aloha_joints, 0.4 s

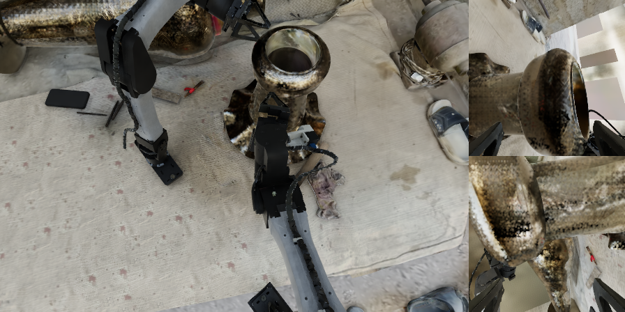R joints 63 91 70 4 14 101, 268 115 289, 64 71 -29, -28 -14 -95, 93. L joints 20 99 102 -70 68 -2, 388 287 332, 45 -82 -35, -16 -46 87, 93. Camera 2 -93 841, 23 28 -93, 78 -62 0
[0.351, 1.735, 1.777, -1.229, 1.180, -0.042, 1.00, 1.091, 1.584, 1.217, 0.064, 0.240, 1.762, 1.00]

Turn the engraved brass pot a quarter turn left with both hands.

[0.350, 1.724, 1.772, -1.224, 1.180, -0.045, 1.00, 1.087, 1.589, 1.240, 0.095, 0.244, 1.767, 1.00]
